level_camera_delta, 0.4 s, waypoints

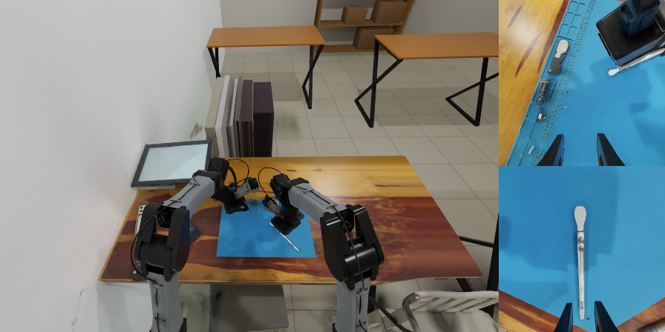R 111 777 414, 0 100 0, 77 0 64, 21. L -39 729 495, 56 81 16, 28 0 -96, 32. Camera 823, -2 72 69, 100 3 0

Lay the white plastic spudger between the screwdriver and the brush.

R499509498500501500501 L474504484498490505555
